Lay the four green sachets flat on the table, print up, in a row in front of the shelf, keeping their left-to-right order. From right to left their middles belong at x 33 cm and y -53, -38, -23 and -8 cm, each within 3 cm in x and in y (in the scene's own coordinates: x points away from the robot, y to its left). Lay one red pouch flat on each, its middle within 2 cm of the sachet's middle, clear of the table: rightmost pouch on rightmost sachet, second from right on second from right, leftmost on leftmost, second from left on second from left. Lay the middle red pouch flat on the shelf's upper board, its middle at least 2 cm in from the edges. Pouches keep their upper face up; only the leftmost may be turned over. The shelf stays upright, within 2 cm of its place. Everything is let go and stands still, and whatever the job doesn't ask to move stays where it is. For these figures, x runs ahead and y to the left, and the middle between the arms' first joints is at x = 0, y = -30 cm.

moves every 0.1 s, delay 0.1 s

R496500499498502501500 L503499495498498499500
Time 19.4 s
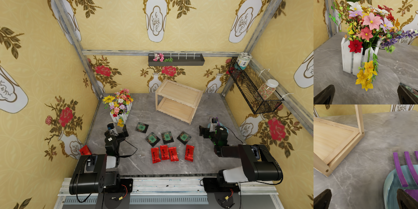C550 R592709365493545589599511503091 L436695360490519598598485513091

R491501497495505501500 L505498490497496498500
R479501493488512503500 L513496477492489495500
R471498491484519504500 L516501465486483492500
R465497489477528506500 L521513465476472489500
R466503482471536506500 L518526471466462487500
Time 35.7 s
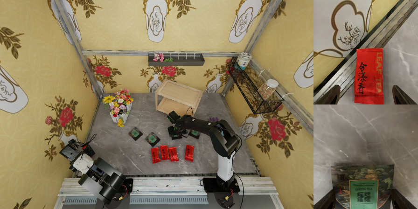C550 R537721358497597522598499518075 L384711319458579545574501567076

R501492501
R501492501
R501492501
R501492501
R501492501
R501493501
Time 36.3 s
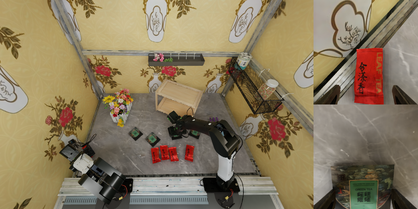C550 R537721357496597523598500519075 L384711319458579545574501567076

R501495501
R501498500
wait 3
R500504501 L500502503
R500508502 L500504506499500502500
R500508502500500500516 L499509507
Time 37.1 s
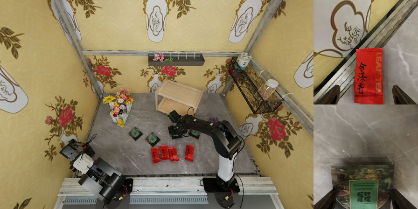C550 R537719358495597524598500519075 L384711320458579545575502567076

R499508502500500500516 L498515505498498502500
R499507501500500500511 L498522500498497500500
R498505502 L501527498498497499500
R498498501 L501526496499497499500
R498492500 L501524497
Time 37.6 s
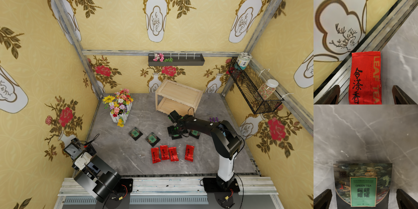C550 R538720358495597524598500519089 L384715322457579544575504566076

R496479487 L500519498
R493466474500501500500 L500516499
R488464452501503501484 L501511498
R485471433501505500484 L502509498
R490488426500506498480 L504509497
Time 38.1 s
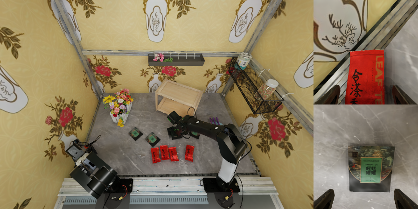C550 R534711349493597525598502520079 L383719322456578544574505567076

R495500431499508497488 L505510496
R499504448500510497493 L506511495
R500503461501511498500 L506511495499499497500
R500502476502510499500 L505509496
R502502485502508499500 L502505498
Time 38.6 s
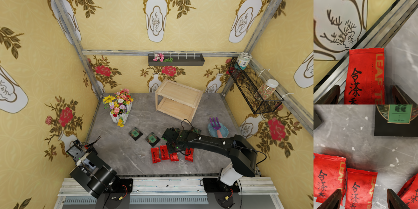C550 R530711324495597523598501519063 L384720322456579544574504567076

R503501495502507499500
R503500499502505499500 L500502499
R502498501503504499500 L501502498
R502498501503503499500 L501502498
R502498501503502499500 L502502499
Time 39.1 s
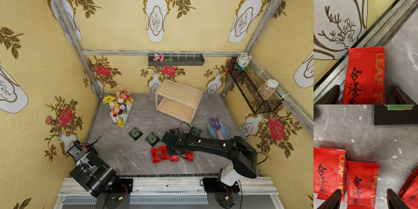C550 R530711321496597523599501514063 L384721322456579544574504567076

R502498501502502499500 L502502499
R502498501 L502502499
R502499501 L501502498
L502501499
L502502499
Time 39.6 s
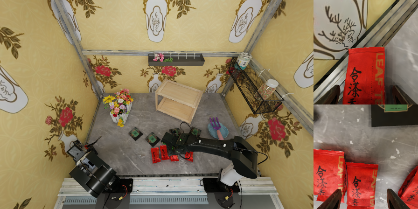C550 R530711322497597525599500512063 L384721322456578544574504567076

L502502499
L501501498
L501501499
L502501499
L502501499
L502501499
L501501499
L501501499
L502501499
L502501499
L501501499
hold
R500502496 L501501500499500500461
R500504492 L500500500500500500461
R500510490 L499500498499499501480
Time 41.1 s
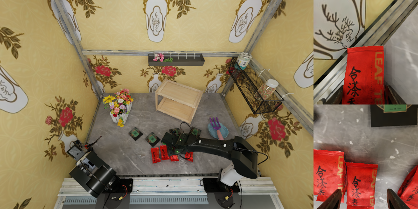C550 R530711321497597525599500512063 L384721322457579544574502567054

R499513491 L498500498499499501487
R498517496 L499497498499500501487
R496518500 L499493498499499501487
R496520502 L503485499
R496521503 L506478501500501501490
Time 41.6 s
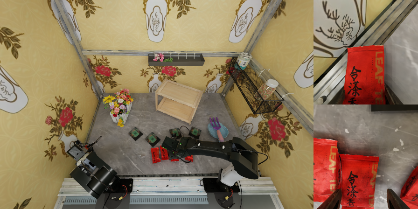C550 R531716318498597524599499513063 L385721321458580543574503568050

R496520502 L516471505501502502490
R496518502 L523465510504504503490
R497513502 L536466516505504503490
R497510502 L546472517505504502490
R498509501 L558481521504503500490
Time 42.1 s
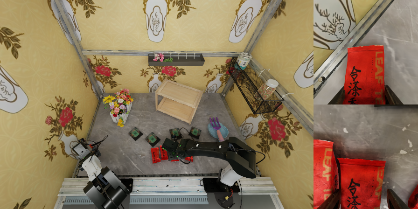C550 R531719318496597525599501513063 L397713321459580543578506562050

R499510501 L564488522503501499490
R500510501500501499476 L566494524503498498490
R500509500500500499476 L562495527504494499490
R501507500500500499488 L558491533506491499490
R501506500 L556484542510490500490
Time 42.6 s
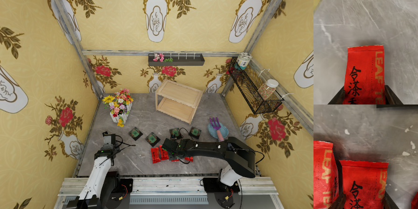C550 R530720318496597525599501513044 L428713329468583545588509546050

R501499500 L556480551514490499490
R501491501 L558482555515491497490
R504480516499500499506 L554484556515492496490
R505468532 L550487556514494495490
R507469558 L541490549513496494490
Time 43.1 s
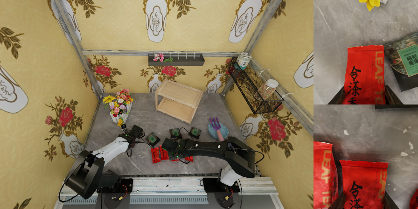C550 R531719320497597525599500512044 L451713343465582544588513546050

R509477574 L534493544512497495490
R512490573498496499500 L525495533510498495490
R510497566498493498500 L519496527509498496490
R505497552498492499500 L513494521509498496490
R502496543499492501500 L511491518509498496490
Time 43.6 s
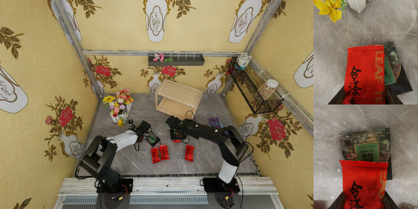C550 R537715351500597525600498506044 L460715352465581547587511548050

R499497528499492502500 L510490517508499496490
R497499517499493502500 L510490516508499496490
R496497510500495502500 L510490516507499496490
R494494507501496503500 L510490516507499496490
R493490507501497503500 L509491514506499497490
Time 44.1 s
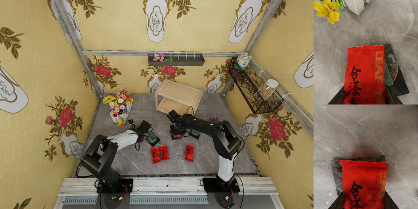C550 R538717357500597523599497510044 L460715353465580549587508548050

R493490507501497504500 L506495509504500498490
R494490507501498503500 L502499503
R495491506501498503500
R496492505501498503500
R498495502
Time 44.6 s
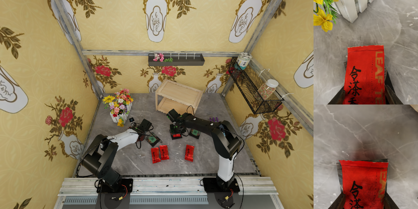C550 R537716358498597524599499512044 L462713356467579552587504549050

R499497501 L499501498
R499497501 L499501498
R499497501 L499501498
R500497501 L499501499
R500498500 L499501499
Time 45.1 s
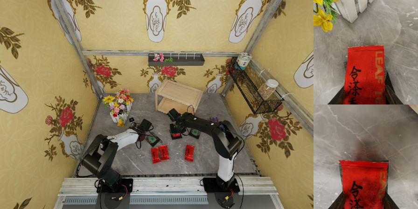C550 R537715359497597524599500513044 L462713356467579552587504549050

R500498500 L499501499
R500498500
R500498500
R500498500 L499501499
R500498500
R500498500
R500498500
hold
R500498500
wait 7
R501504497 L500504499
R502508494 L499508499
R502511493 L499510499
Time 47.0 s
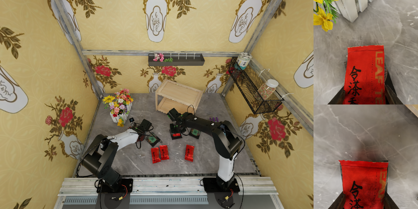C550 R537715359496597524599501513044 L462713356467579552587504549050

R503513494 L500509501
R501511497 L502505503
R500508499 L503502504503500498490
R500506499500501500524 L503501504503500498518
R500506498500501499524 L502500503502500499518
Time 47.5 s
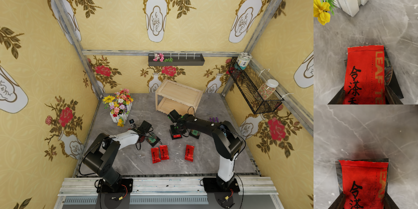C550 R537717358496597524599501513048 L462717355467579551587505549052

R501506497500501499514 L502498503502500499514
R501505498 L502497503
R501498497 L502491503
R501489498 L502484502
R507472491500503499500 L513472500498497497500
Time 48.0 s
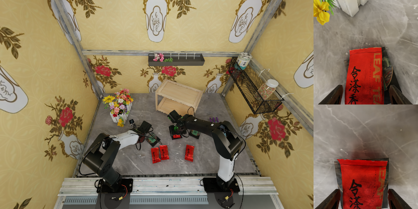C550 R538718357497597524599500512066 L462717355467579551587505549067

R513455485501505500500 L524459499495494494500
R526449470504511500500 L548462494490489488514
R539454456505516500500 L561477483483485485514
R552476441504520498507 L560501471476483485517
R559494434502523496507 L553513464474482485510
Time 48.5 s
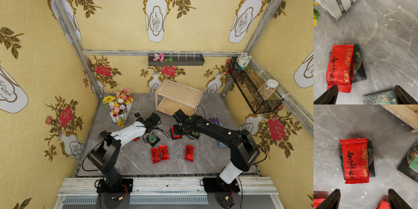C550 R545701348496595531600503503068 L479704358473585545584499554083

R555505441502523496506 L537518467477483487505
R549507449503522497500 L529520473482485488500
R539510462503519497500 L518518480488489492500
R533513470502517497500 L512515485492492494500
R522515482501513496500 L508507490495495496500
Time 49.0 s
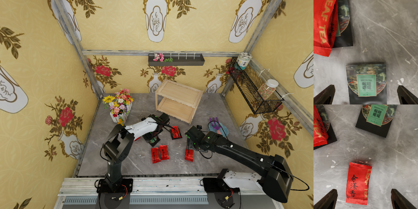C550 R563702324505593535597503478074 L491712350478595522575502566090

R515515490500509496500 L506503493496497497500
R508509497500505497500 L505502494497498498500
R505505500501503497500 L504502494497499498500
R503502501 L504501495497499498500
R503502501 L504501495497499498500
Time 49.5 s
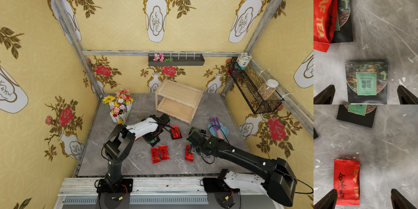C550 R566705321509593535596502471074 L492713350479596520574502568090

R504503500 L504501496
R504503500 L502500496
R504503500 L502499498
R502502500 L501498500
R502502500 L500498501
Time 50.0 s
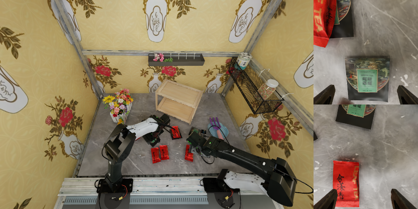C550 R567705322510593536596501470074 L493714348480596518573503568090

R501502499
hold
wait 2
R493500499 L500504499
R485500499 L501509498501499500500
R474504500 L501515497
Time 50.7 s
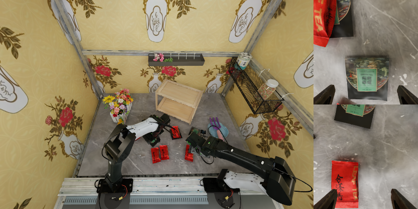C550 R566707321512593535596499471074 L493713348480596518573502568090

R465505503 L501521496501498500500
R471506505502502504500 L500523496
R480506507503503505500 L500522498
R489501507503503505500 L500518500
R493500505502502503500 L500516501
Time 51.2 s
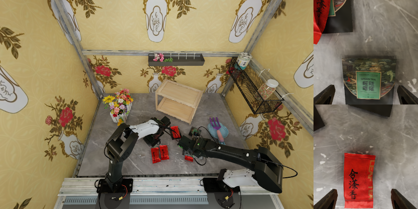C550 R558711320512593534596497472074 L493719347480596517572503569090

R497499504 L500513500
R498499503 L499512500
R498498503 L499509499
R498498502 L498507499
R498498502 L498507498
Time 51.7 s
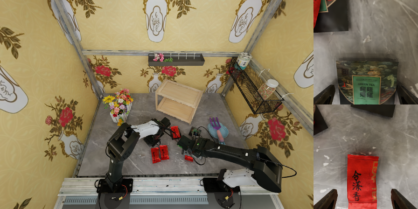C550 R557711321512593535596499471074 L494722348481596518572502570090

R498498502 L498507498
R499498502 L498507498
R499498502 L498507498
R498498502 L498507498
R498498501 L498507498
R499499501 L498507498
L498507498
L498507498
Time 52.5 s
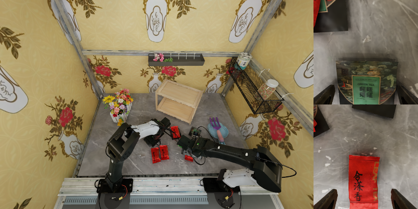C550 R557711321511593535596499471074 L494722348480596518572501570090

L498507498
R499502499 L498506498500500500478
R498504498 L498506498500500500478
R497509497500500501500 L498506498500500500488
R498514496 L498506498500500500493
R499520495 L498499499500500500494
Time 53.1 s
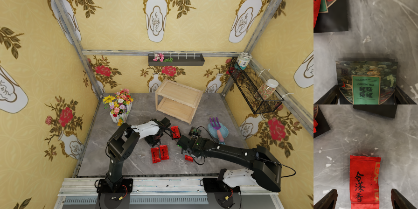C550 R556711322511593536596500471074 L494722348480596518572501570076

R502525495 L499492499500501500494
R502525496 L504485511500508500504
R502523497 L509479523500515500500
R501518497 L514483532500520500500
R501514497 L512494533499521501500
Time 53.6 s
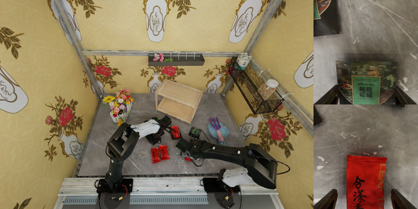C550 R556719321511593535596500470074 L497718351483596521577500564075

R502510497 L504507520497517503500
R502508496 L500511511497513502500
R504507495 L500506506499508501500
R505507494 L501501506500505499500
R506507494 L500500506
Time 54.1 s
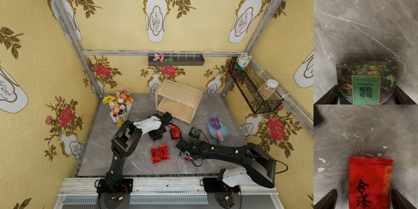C550 R555720322509593537595502470074 L499719357484596521586503551075

R506507494 L499500505
R505506495 L499500505
R502503497 L499500505
R501501498 L499500505
L500500503
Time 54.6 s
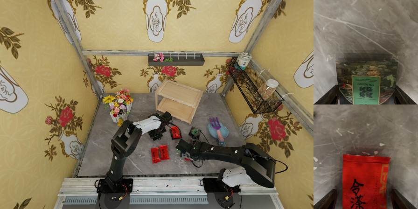C550 R556721321511593536595500470074 L499719358485596522587503549075

hold
hold
hold
R500501500500500500462 L500503501
R500501500500500500462 L500507501
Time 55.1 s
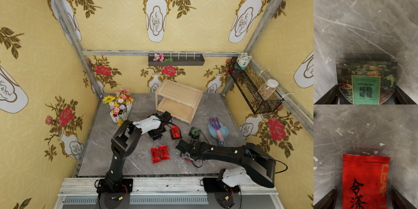C550 R556721321510593536595501470066 L499720358485597522587502549075

R501500499500500499480 L500507501500499500516
R501500499500500499488 L499506500500499501516
R501493500500500499488 L498503499500499501511
R502485501500500500488 L498500498
R509475516 L498492497
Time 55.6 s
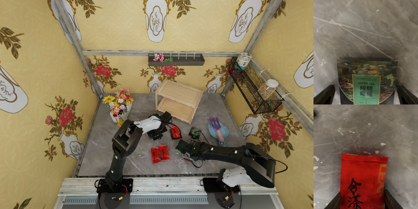C550 R556721320511593536596501471050 L500721359486597522587502549091

R515464531 L498486496
R521467556501500502490 L498473482500504500500
R525476570501498501490 L499461469501508500500
R526487571500495500490 L498461445501514499485
R521494569499492500490 L500468424501519500485
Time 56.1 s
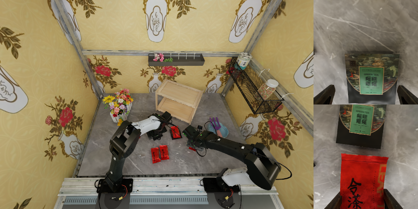C550 R567714336515593534592499461050 L499716355486596522589502546087

R512495560501491502490 L498483419500520501481
R507493554503491504490 L497493425499519501489
R501494540504492504490 L496497443500515501494
R498496530504493504490 L497498454501512500500
R495495521504494503490 L499499470501508499500
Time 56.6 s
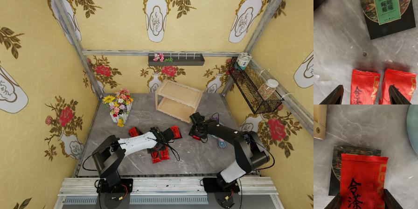C550 R576715353516594531593496464050 L499711326491597524598504521065

R494493517504496503490 L498500480501505499500
R493491515504497503490 L498499490502502498500
R494491515504498503490 L498498494
R494491514504498503490 L499496495
R494491514504498503490 L500496497
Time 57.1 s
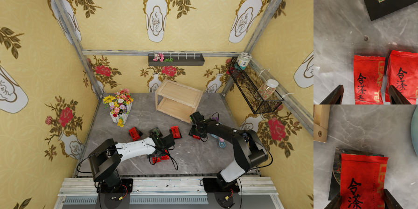C550 R576716355515594531594496467050 L499712320493597524599504515065

R495492512504498503490 L499496496
R497495508502499502490 L498496496
R499498503 L498496497
L499498499
hold
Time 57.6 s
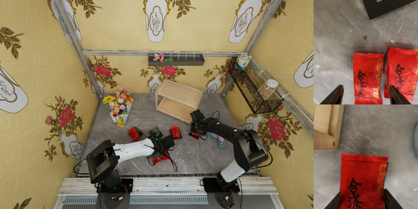C550 R574714358512593535595500468050 L499711319495597526599501514065

hold
hold
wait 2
L499502498
L500504495
L500509494500499500500
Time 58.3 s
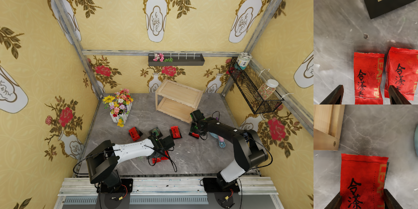C550 R574714358512593535595500468050 L499711319494596526599502515065

L501512495
L501516498
L502519500
L503520501
L503521502
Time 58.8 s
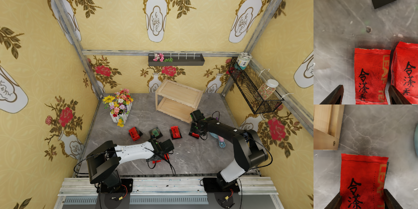C550 R574714358512593534595500468050 L498716317495596526599501515065

L503517502
L502514502
L502509502
L502507501
L501505501
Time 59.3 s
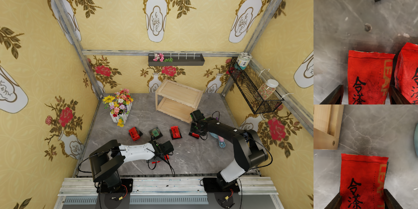C550 R574714358512593534595500468050 L498720317495596526599500516065

L500505501
L499505500
L499505500
L499504500
L500502500
